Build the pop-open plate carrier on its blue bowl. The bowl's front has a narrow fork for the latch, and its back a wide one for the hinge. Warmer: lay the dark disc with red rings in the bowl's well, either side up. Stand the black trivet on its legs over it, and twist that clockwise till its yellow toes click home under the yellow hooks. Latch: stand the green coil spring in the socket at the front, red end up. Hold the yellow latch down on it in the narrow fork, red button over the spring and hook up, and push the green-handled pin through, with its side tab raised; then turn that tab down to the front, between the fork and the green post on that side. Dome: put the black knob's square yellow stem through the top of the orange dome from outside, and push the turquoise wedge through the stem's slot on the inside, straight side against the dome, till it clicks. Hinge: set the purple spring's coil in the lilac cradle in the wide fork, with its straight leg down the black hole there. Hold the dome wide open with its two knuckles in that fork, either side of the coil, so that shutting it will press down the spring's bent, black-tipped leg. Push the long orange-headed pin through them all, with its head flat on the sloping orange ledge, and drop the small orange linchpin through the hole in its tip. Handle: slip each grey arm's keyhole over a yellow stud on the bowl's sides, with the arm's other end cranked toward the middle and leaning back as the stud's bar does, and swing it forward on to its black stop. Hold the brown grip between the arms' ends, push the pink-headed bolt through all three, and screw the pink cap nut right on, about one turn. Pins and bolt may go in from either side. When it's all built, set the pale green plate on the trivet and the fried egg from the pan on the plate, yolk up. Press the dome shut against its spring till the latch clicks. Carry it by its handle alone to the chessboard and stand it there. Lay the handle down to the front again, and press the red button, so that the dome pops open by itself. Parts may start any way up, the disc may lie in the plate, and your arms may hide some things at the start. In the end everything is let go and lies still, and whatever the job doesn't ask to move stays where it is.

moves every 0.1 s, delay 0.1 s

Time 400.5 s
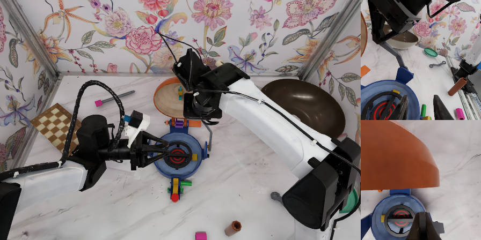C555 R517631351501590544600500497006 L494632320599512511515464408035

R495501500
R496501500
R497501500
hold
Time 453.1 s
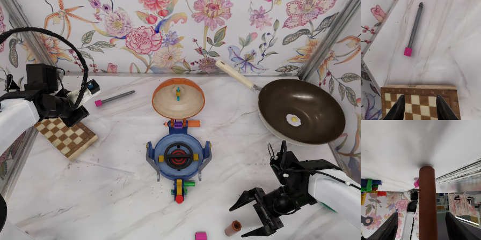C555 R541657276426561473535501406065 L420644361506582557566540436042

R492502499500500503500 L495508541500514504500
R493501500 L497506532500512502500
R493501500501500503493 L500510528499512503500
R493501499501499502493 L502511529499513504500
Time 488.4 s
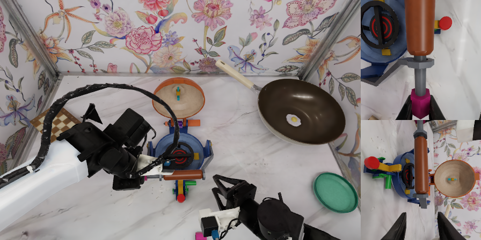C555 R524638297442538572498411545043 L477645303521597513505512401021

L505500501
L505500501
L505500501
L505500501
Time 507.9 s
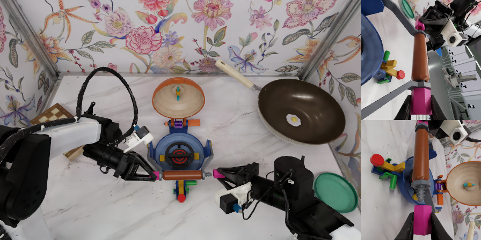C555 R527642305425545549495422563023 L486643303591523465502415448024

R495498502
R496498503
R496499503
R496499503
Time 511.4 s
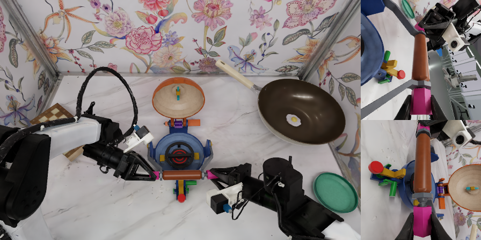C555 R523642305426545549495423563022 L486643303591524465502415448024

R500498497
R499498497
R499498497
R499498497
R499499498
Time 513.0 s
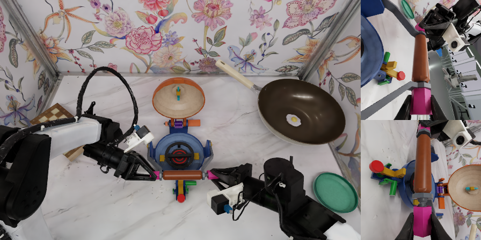C555 R523642305426546549494423564022 L486643303591523465502415447024

R498500501483500501500 L501501498524501500500
R499500500480501501500 L501501500531501501500
R500503500479502501500 L501502501533501502500
R501506499477502500500 L502503502534501502500
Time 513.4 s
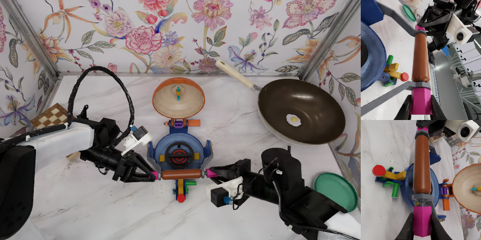C555 R522640306426553541493433574022 L485642303592529472502428431024

R502509497476502500500 L503504503533501503500
R502509497476502499500 L503504503533501502500
R503511496475503499500 L503503504535502502500
R503510497475503499500 L503502504535501502500
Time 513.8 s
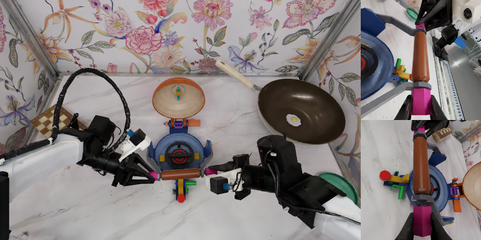C555 R522640306426560530493448585022 L485643302591537481504448415024

R503510497475503499500 L504501505536501501500
R504509497475503499500 L504500505537501501500
R504509498475504499500 L505499505536502501500
R504510498475504498500 L505499505536502501500
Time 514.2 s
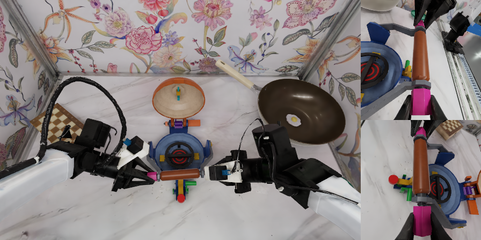C555 R521640306425564518492465593022 L485644302590542492505471405024

R504510498475504498500 L505498505537502501500
R504509498476504498500 L505498505538502500500
R505509499476504497500 L506497505538502500500
R505510499476503497500 L506497505539502500500
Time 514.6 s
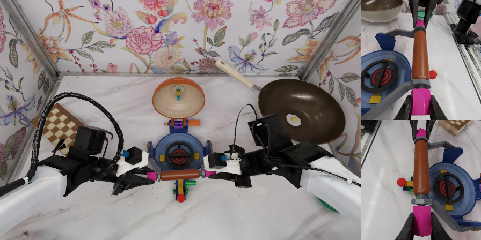C555 R521640306426567503493488599022 L485644303590544506506500400024

R505510499476503497500 L506497505540503501500
R504510499476503498500 L505496505540503501500
R504509499477503497500 L505496505539502501500
R504509500478503497500 L505496504538502501500
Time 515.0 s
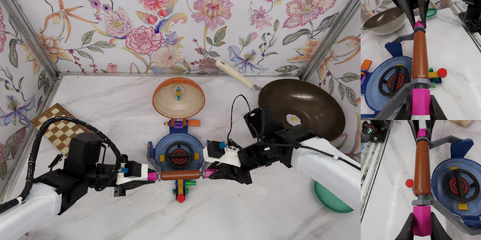C555 R522641306426567490493508599022 L485644303589542517506526404024

R504508500478502498500 L505496504539502501500
R504507500478502498500 L504496504538501501500
R503507500479502498500 L504496503537501501500
R503507501480501498500 L504495502537500501500
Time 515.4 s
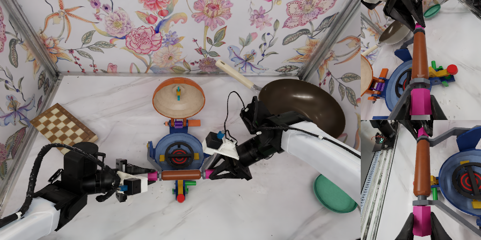C555 R522641305427564476495530595022 L485644303589535528505554416024

R504507501480501498500 L503495502537500501500
R504506500479501499500 L503495501536500501500
R503506500485501499500 L503495501527500501500
R503505500491501499500 L503496500519500501500
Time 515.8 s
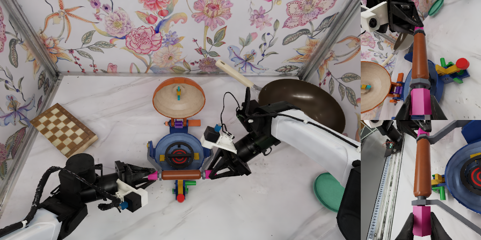C555 R522642306428559463496549587022 L485644304589525537504578438024

R504505500495501499500 L503496500512500501500
R503505501497501500500 L503497499508500501500
R503505502497501500500 L503497499506500500500
R503505502497501500500 L503497499506500500500
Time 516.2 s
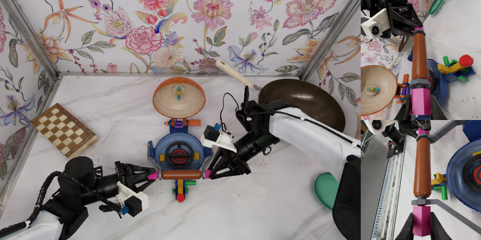C555 R522642306428559463496550587022 L485644304589524538503582442024

R502505501497501500500 L502497499505500500500
R502504501 L501497499503500500500
R501503501 L501498499
R501503500 L501498499
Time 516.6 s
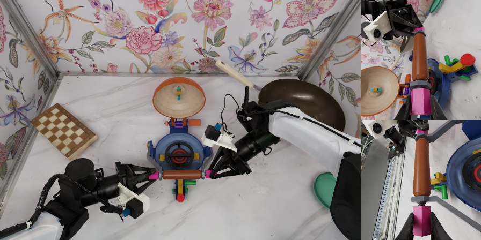C555 R522643306427557462496552585022 L486644304589523540502584446024

R501503500 L501498499
R501502500 L500498499
R501502500 L500498499
R501502500 L500498499
R501502500 L500498499
R501502499 L500498499
R501502499 L500498499
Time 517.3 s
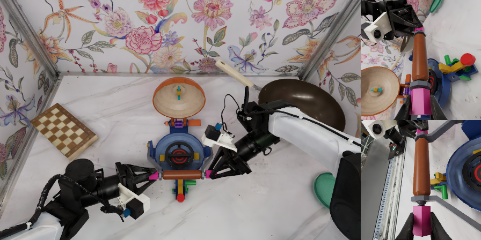C555 R522643306427557462496553585022 L486644304589523540502584446024

R501502499 L501498499
R501502499
R501502499
R501502499
R501502499 L501499500500500499515
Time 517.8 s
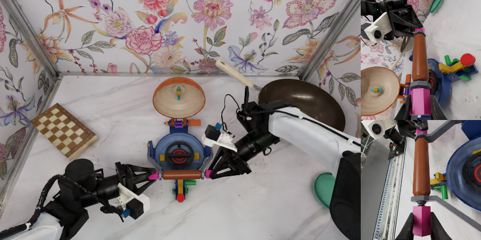C555 R522643306427557462496553585022 L486643304589523540502584446024

R501502499 L501499500500500499515
R502502499 L499499501500499499510
R503502498 L495502506500496501500
R503502497 L495503506499496501500
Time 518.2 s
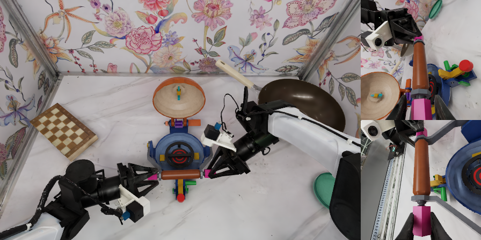C555 R521643306427556462495551586022 L487642302591521537502585447038

R503502497 L495504506499496501500
R502502498 L495504506491496501500
R502502498 L495505506483497501500
R502502498 L496504504476498501500
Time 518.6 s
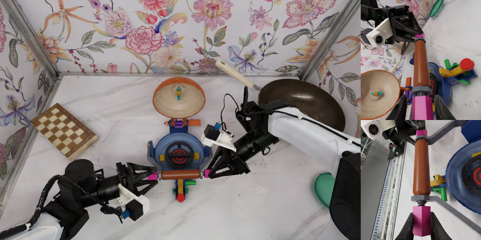C555 R521643306427556462495551586022 L486643303589523538503582442038

R502502498 L499501502473500501500
R502502498 L500502498470501501500
R502502498 L500505495468502501500
R501501498 L500505494467502500500
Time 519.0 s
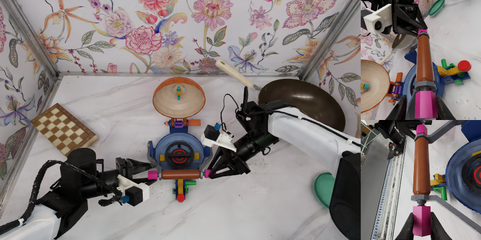C555 R522643306427557462495551586022 L486642305589532533504566425038

R501501498 L500505494467502500500
L500506494467502500500
L500504493468502500500
L500503493468502500500
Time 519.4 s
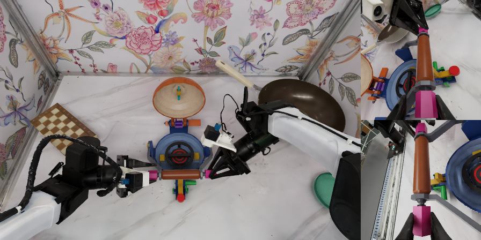C555 R522643306428557462496551586022 L485643305589539524504545411038

L500502493468502499500
L500501492467502499500
L500501492467502499500
L500500492468502499500
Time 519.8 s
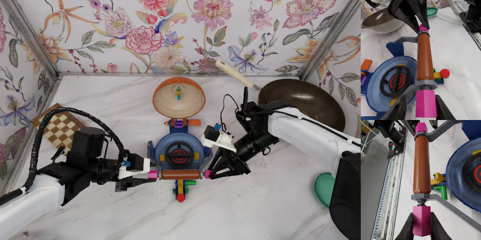C555 R522643306428557462496552586022 L485643306589544512505518402038

L500499491468502498500
L500498491468502498500
L499497491467502498500
L499497491467502498500
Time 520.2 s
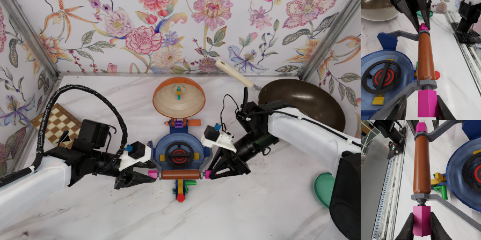C555 R522643306428557462496552585022 L485644306589546497504486401038

L499497491468502498500
L499497491468501498500
L499495492468501498500
L499494493468501498500
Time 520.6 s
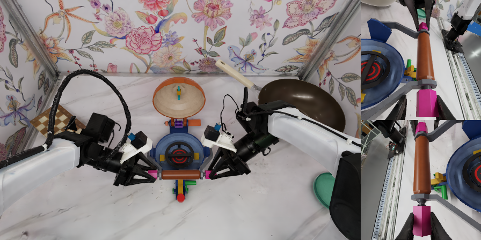C555 R522643306428557462496552585022 L485644305589543485504461408038

L499493494468501498500
L499493494469500497500
L499492495470500497500
L498492496470500497500
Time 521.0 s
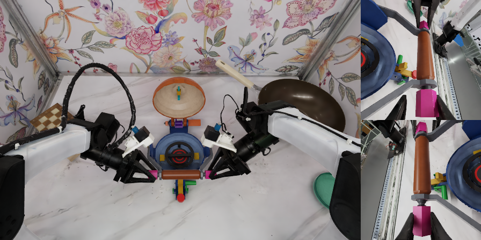C555 R522643306428557462496552585022 L485645304589536471504433426038

L498492497470500497500
L498491498478499497500
L498491498487498497500
L498491499493498497500
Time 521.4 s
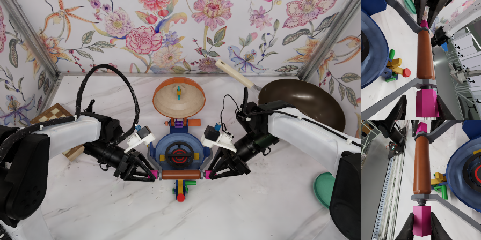C555 R522643306428557462496552585022 L485645304588530464503419441038

L499492499494498497500
L500492499495499497500
L501492498494499497500
L501494499495499498500
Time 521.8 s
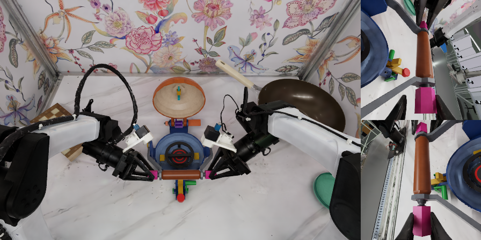C555 R522643306428557462496552585022 L485644304589528464502419442038

L500496498495499499500
L500498498496500500500
hold
hold
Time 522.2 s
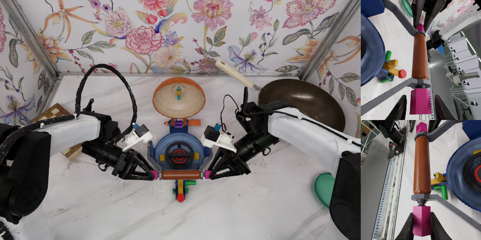C555 R522643306428557462496552585022 L485643304590525464502416445038

hold
hold
hold
L500501500501500500495
L500501500501500500495
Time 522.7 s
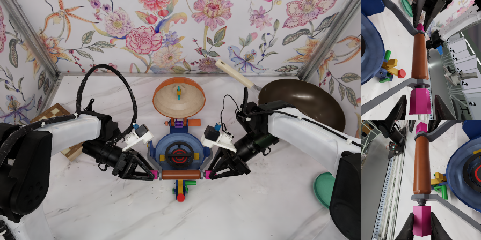C555 R522643306428557462496552585022 L485643304590525464502416446038

L500501500501500500492
L500501500501500500492
L500501500501500500492
L500501500501500500492
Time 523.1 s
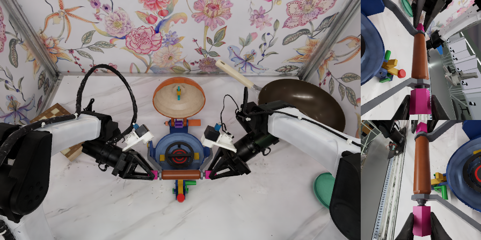C555 R522643306428557462496552585022 L485643304590525464502416446026

L500500500501500500492
L500500500500500500492
L500500500500500500495
L500500500500500500495
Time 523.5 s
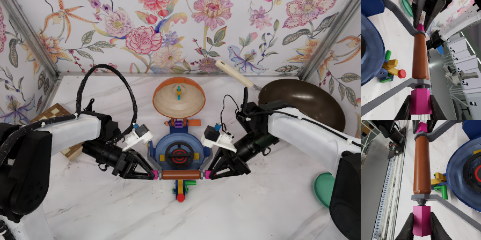C555 R522643306428557462496552585022 L485643304590525464501416446024

L501500499508500501506
L503501498517501501500
L503501499524501501500
L503500501528501501500
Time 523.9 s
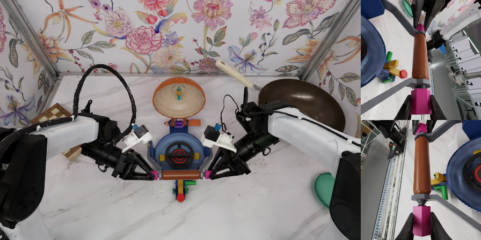C555 R522643306427557462496552585022 L485643304590527466502420440024

L503500501529501502500
L503500502529501502500
L503500502530501501500
L504501502529501501500
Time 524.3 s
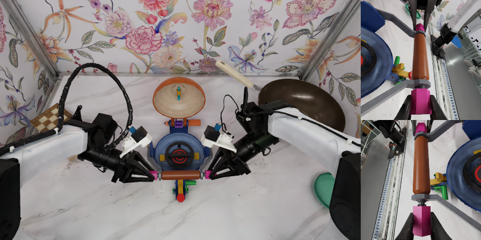C555 R522643306427557461496552585022 L485643303590537476503440420024

L504501502530501501500
L504500503530501501500
L504500503530501501500
L504500502530501501500
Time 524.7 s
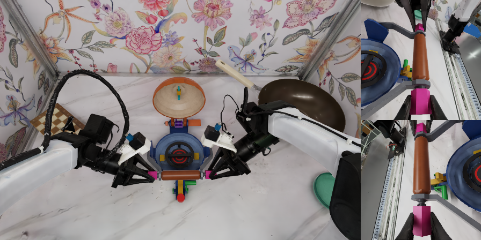C555 R522643306427557462496552585022 L485643303589543487504465406024

L504500502530501502500
L504500502530501502500
L504500503530501501500
L504500503531501501500
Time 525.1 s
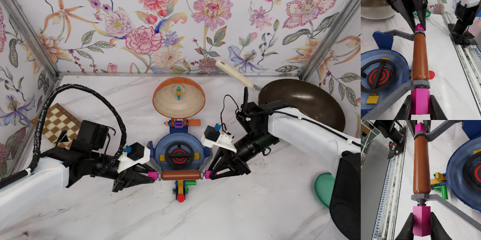C555 R522643306428557462496552585022 L485643303589546500504492400024

L504500503531501501500
L504499503531501502500
L504499503531501501500
L503499503531501501500
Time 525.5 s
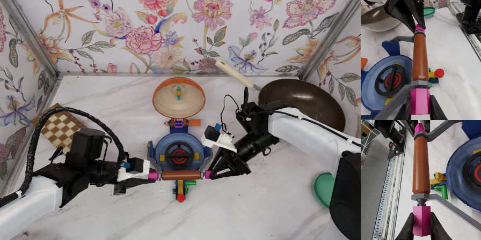C555 R522643306427557462496552585022 L485643303588545513504521402024

L503499503532501501500
L503499503532500502500
L503499503532500502500
L503499503531500501500
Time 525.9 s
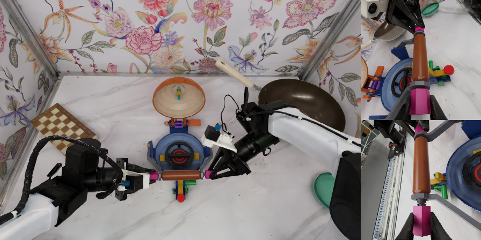C555 R522643306427557462496552585022 L485643303588540527503551414024

L502498503531500501500
L502498503531500501500
L502498502531500502500
L502498502531500502500
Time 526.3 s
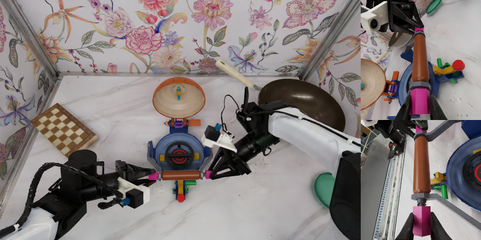C555 R522643306427557461496553585022 L485643303588531537502573432024

L501498502523499501500
L501498502515499501500
L501499502508500501500
L501499502505500501500
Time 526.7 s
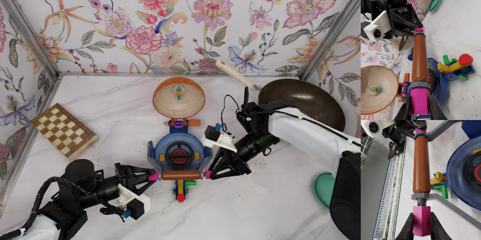C555 R522643306427557461496553585022 L486643303588525541502583445024

L501499501504499500500
L501499501503499500500
hold
hold
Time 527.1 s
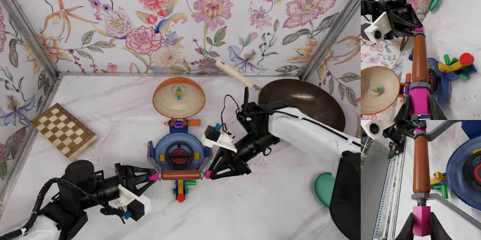C555 R522643306427557462496553585022 L486643303588525542501585447024

hold
hold
hold
R499499501501500500519 L500499501501500500515
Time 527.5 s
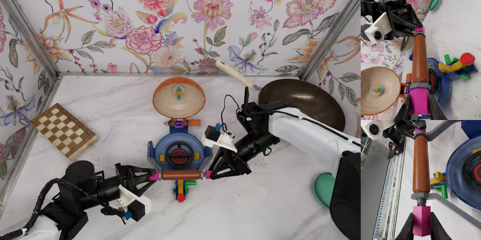C555 R522643306427557462496553585022 L486643303587524542501585448024

R499499501501500500519 L500499501500500500515
R499498501500500501512 L500499501500500500510
R498497501 L499498501
R497497500 L499498501
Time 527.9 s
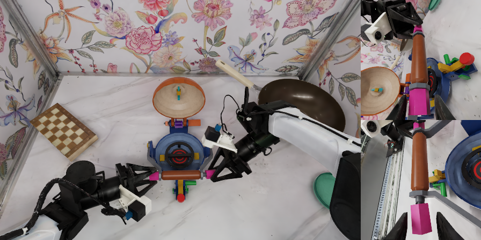C555 R523644306429559462497552585040 L486644303587525542501585448038

R497497500 L499498501
R497497500506500503500 L499498501492500499500
R496497499511501504500 L499499501484499499500
R497497499517501505500 L499498501477499498500
R497494502520501506500 L500496501473499498500
R497494506522501506500 L499499498470500498500
